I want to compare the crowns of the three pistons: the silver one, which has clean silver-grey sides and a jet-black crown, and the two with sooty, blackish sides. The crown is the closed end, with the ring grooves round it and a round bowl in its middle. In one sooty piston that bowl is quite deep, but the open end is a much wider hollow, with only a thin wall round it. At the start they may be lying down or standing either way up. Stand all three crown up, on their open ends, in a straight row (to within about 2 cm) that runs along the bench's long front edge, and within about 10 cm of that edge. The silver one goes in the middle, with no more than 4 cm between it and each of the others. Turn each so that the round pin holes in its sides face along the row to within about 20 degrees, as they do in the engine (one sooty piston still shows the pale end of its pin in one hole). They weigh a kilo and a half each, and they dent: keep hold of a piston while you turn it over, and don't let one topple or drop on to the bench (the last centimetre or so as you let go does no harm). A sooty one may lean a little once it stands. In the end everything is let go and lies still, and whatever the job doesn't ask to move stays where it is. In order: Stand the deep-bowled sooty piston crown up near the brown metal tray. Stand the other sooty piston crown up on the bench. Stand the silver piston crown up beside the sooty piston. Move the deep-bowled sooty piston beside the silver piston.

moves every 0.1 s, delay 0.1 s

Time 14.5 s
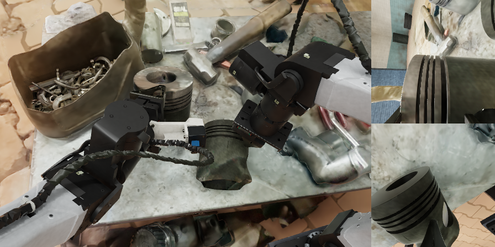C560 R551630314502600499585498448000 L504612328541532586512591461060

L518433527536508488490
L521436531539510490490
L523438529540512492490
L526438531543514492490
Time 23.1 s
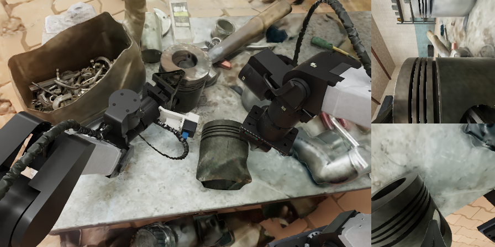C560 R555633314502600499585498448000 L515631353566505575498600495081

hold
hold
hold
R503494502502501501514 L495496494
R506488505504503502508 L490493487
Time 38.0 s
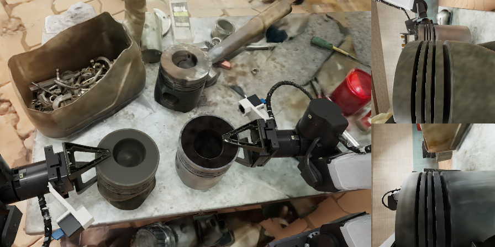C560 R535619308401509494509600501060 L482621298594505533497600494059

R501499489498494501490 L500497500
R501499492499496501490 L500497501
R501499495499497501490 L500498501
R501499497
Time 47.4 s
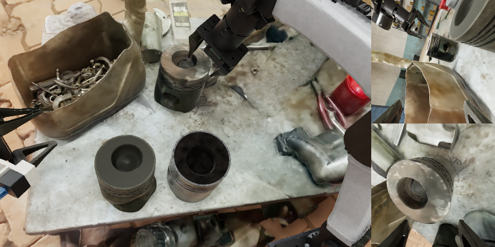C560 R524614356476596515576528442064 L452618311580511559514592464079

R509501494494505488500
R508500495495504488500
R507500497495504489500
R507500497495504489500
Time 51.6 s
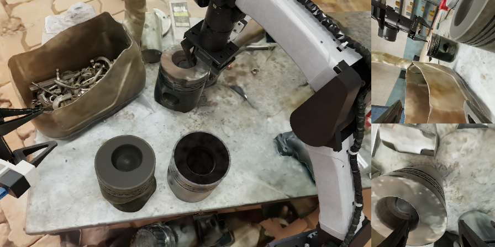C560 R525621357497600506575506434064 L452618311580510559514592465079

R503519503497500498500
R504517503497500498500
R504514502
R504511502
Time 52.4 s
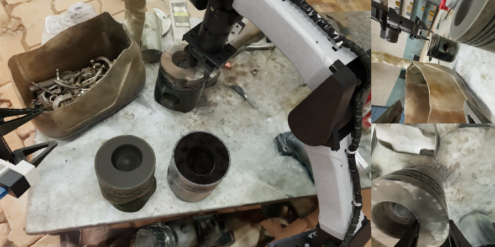C560 R524623358497600505575505434039 L452618311580510559514592465079

R504511502498500499462
R504511502498500499462
R504511502
R504511502
R504511502
R504511502
R504511502
R504511502
R504511502
R504511502
R504511502498500499514
R504511502498500499514
R504511502498500498513
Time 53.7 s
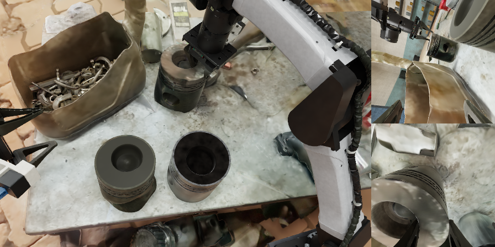C560 R524623358498600504575505434045 L452618311580510559514592465079

R503508502
R502506502
R501502501
hold
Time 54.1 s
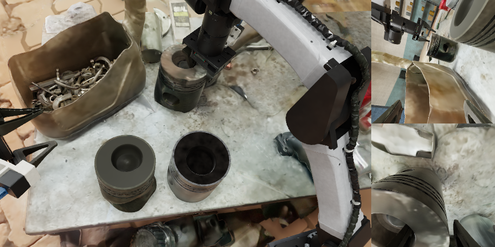C560 R525626358499600502575502434051 L452618311580510559514592465079

R500497500
R500497501
R500497501
R500497501
R500498501
hold
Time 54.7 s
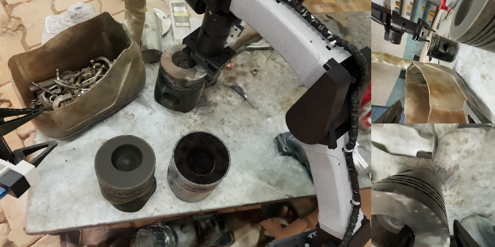C560 R525626358499600503575502434051 L452618311580510559514592465079

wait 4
R501499500500500500460
R501499500500500500460
R502499499500501500461
R501499500500501500461
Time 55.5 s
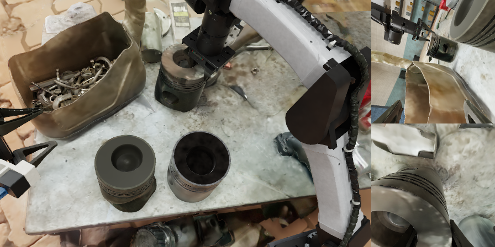C560 R525626358499600503576503435040 L452618311580510559514592465079

R501499500500500500461
R501499499
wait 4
R502491497501500501490
R503482495502499502490
R504471491504497503490
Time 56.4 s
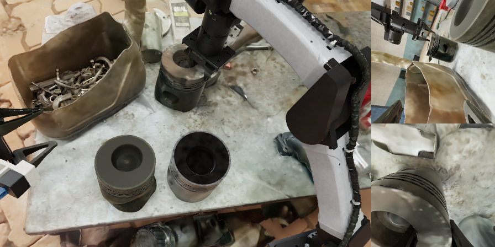C560 R525626358498600503576503435040 L452618311580510559514592465079

R505461488505495504490
R509454485506490505490
R512447484507485506490
R517447483507479506490
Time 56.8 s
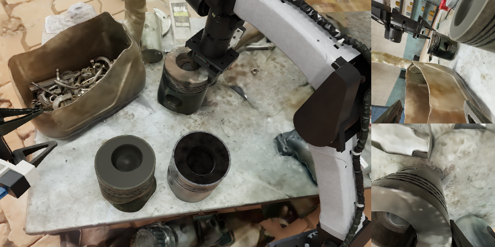C560 R528626356500600502578501438040 L452618311580510559514592465079

R519447484507475507490
R518448487508471508490
R516449489508469509490
R514450490509468511490
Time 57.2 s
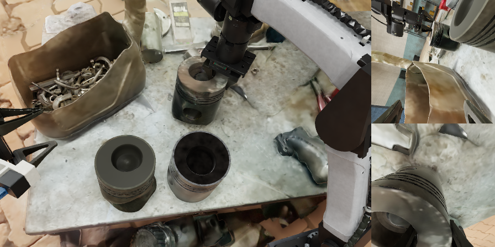C560 R537625350505600496589494455040 L452618311580510559514592465079

R513451490509467511490
R512451489508467512490
R511451489508466512490
R510452489508466513490
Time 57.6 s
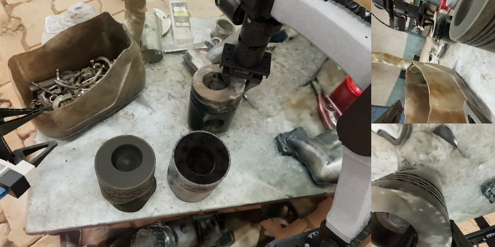C560 R546624346507600493598492482040 L452618311580510559514592465079

R511453487508466513490
R508455485508466513490
R506458484507466513490
R502461483507466513490
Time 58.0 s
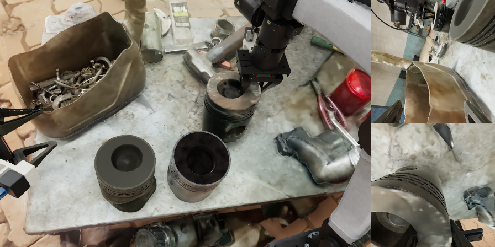C560 R554621343507600493599494510040 L452618311580510559514592465079

R500464482506466513490
R500466481506467513490
R500466480505467512490
R501467480505467512490
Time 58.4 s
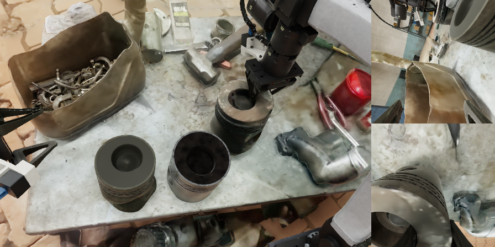C560 R559621338507600493592496539040 L452618311580510559514592465079

R501468479504467512490
R502470478504467512490
R503471477503467511490
R502472476502467511490
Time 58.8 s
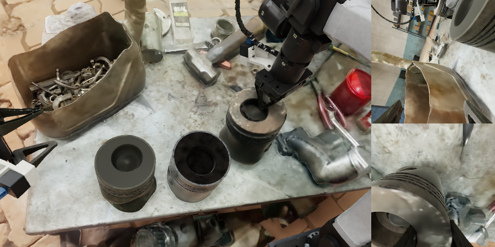C560 R563620334506600495577499563040 L452618311580510559514592465079

R501473476502468511490
R497475475502470510490
R493477474501472510490
R489479473501474509490
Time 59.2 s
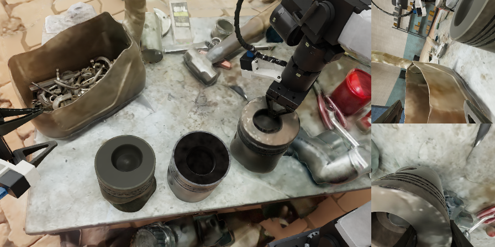C560 R567620330505600496557501582040 L452618311580510559514592465079

R487480473500475509490
R485481471500475509490
R484481471500477508490
R486480475500482508490
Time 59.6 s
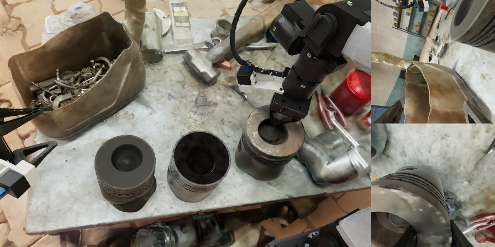C560 R567621325505600496539502592040 L452618311580510559514592465079

R487479477499485508490
R488480479499486508490
R488481478499486508490
R489481477498487507490
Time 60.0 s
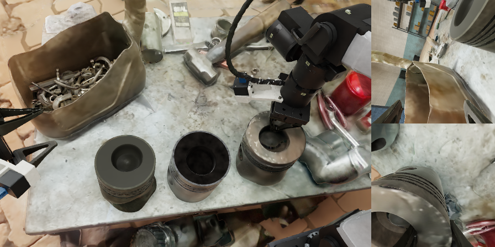C560 R566621322504600497526501596040 L452618311580510559514592465079

R489481476498487507490
R489481476498487507490
R490480477498490507490
R491479480498493507490
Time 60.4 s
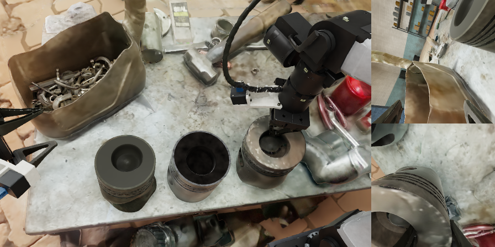C560 R565622320504600498517502599040 L452618311580510559514592465079

R492479483498495506490
R492480483497496506490
R493480483497496506490
R493480484497497506490
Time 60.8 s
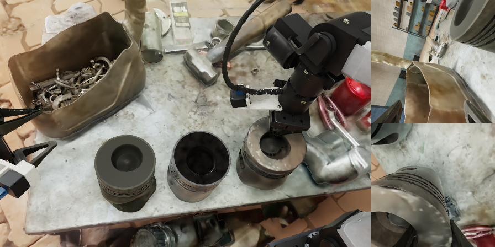C560 R565622319504600498514501599040 L452618311580510558514592465079

R493481484497497506490
R495484486496498505490
R497489490497499503490
R498495494497500501490
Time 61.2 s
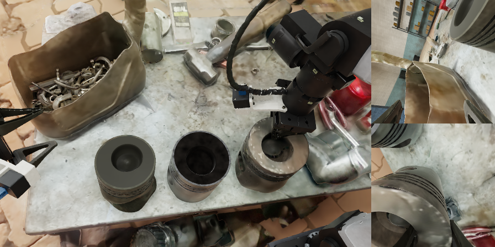C560 R564618316499600498511502599040 L452618311580510558514592465079

R500500498
hold
R499501502
R499501502
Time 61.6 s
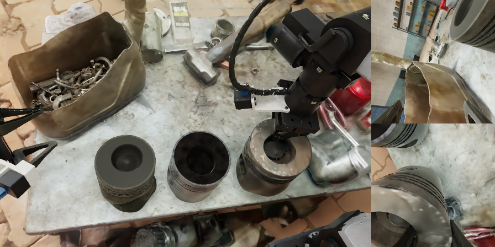C560 R564616315499600496510504599040 L452618311580510558514592465079

R499502502
R499502501
R500503501
R500503501
R495508502
R491513503500499500490
R488517503
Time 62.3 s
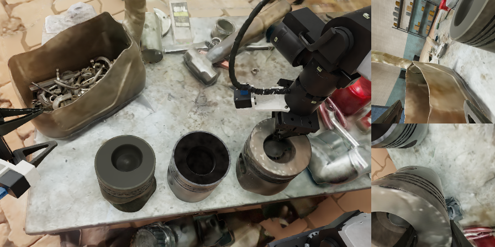C560 R563616315499600496510504599040 L452618311580510558514592465079

R488520504
R493518502
R497518501
R499516499
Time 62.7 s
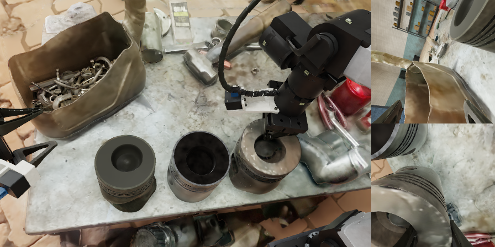C560 R560619316498600497509503600040 L452618311580510558514592465079

R499517499
R499518499
R500516499
R500516500
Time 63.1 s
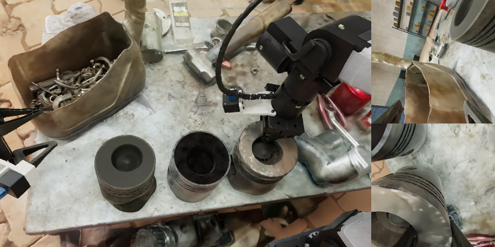C560 R560622316498600497509503600040 L452618311580510558514592465079

R500516499
R500514499
R500512499
R500510499
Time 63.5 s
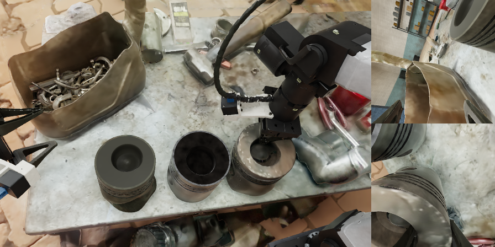C560 R560624316498600497509503600040 L452618311580510558514592465079

R500509499
R501509498
R501509498
R501508498
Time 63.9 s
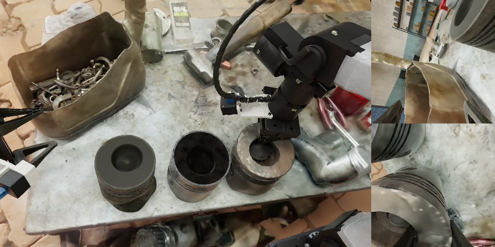C560 R560625317498600497509503600040 L452618311580510558514592465079

R500505499
hold
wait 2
R500501500500499500515
R500501500500499500515
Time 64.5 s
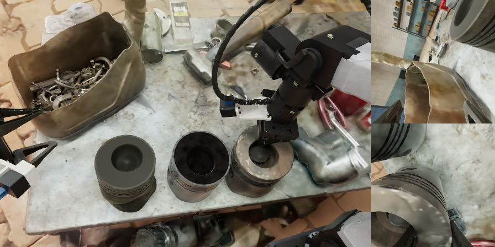C560 R560626316499600496510504599040 L452618311580510558514592465079

R500501500500499500514
R501502504
R502502506
R502502506
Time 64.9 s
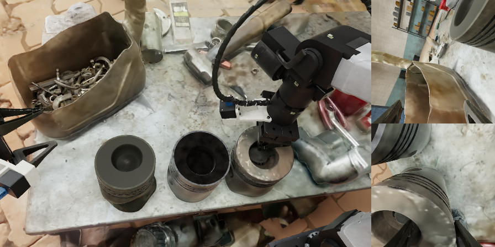C560 R559626315497600494510506599054 L452618311580510558514592465079

R502502506
R502502505
R502502505
R502502503
R502502501
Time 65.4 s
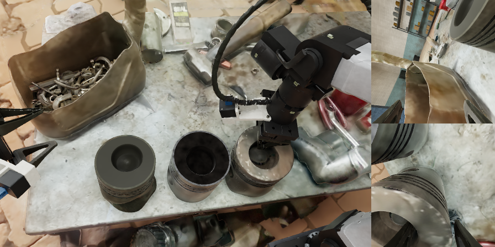C560 R559626316498600496509504599054 L452618311580510558514592465079

hold
hold
hold
R501501499
R501501498
R500501498
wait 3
R500493500
R501486499
R503473501500502500500
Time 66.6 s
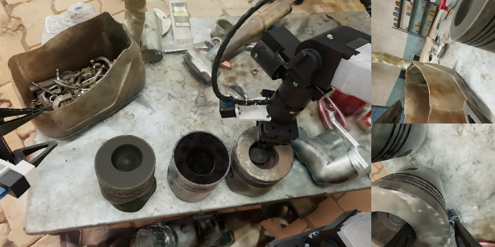C560 R560626316499600496509504600054 L452618311580510558514592465079

R504462503501503501500
R514456506504508502500
R526455508505513503500
R535454509507517503500
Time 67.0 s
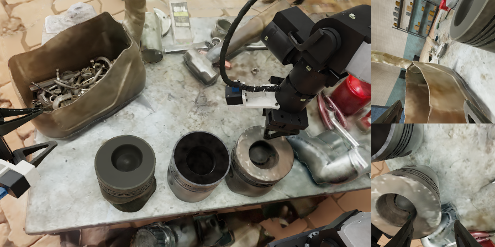C560 R561616318497600499512501599054 L452618311580510558514592465079

R538453510509519504500
R534458509509518504500
R530463508507517504500
R522471506506513503500
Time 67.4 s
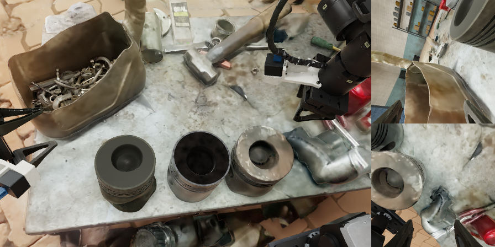C560 R573604322493599509531493595054 L452618311580510558514592465079

R516476505505510503500
R508484502503506502500
R503488501502504502500
R500491500502503502500
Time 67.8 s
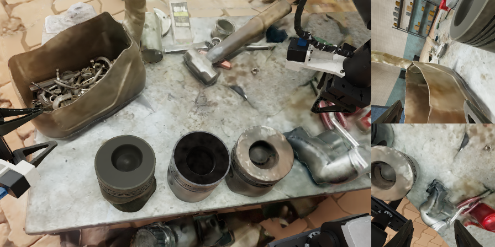C560 R578599324494599512540491591054 L452618311580510558514592465079

R499493501502502502500
R499493501502502502500
R499493502502502502500
R499494501502502502500
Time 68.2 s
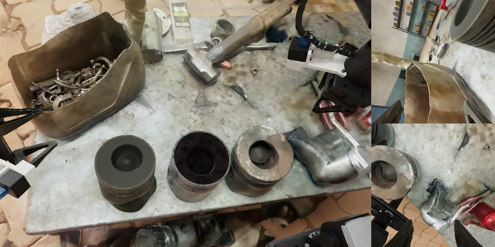C560 R578598323494599512540491591054 L452618311580510558514592465079

R499495501
R499498500
hold
hold
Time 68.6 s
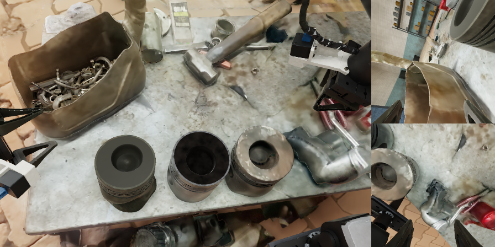C560 R578597324493599514542490590054 L452618311580510558514592465079

hold
hold
hold
hold
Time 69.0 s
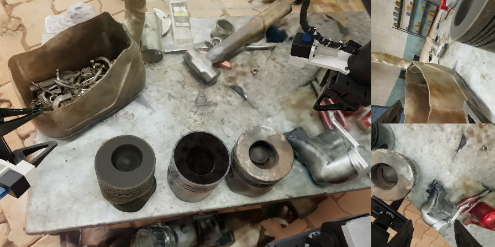C560 R578597324492599514542491590054 L452618311580510558514592465079

hold
hold
hold
hold
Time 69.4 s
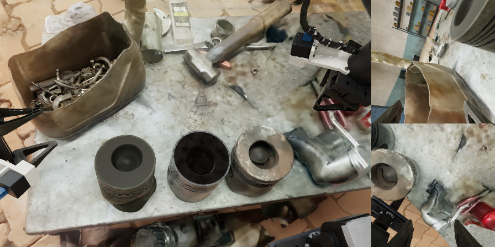C560 R578597324492599514542491590054 L452618311580510558514592465079

hold
hold
hold
hold
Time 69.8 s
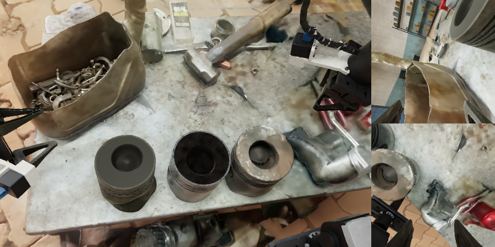C560 R578597324492599514542491590054 L452618311580510558514592465079

done
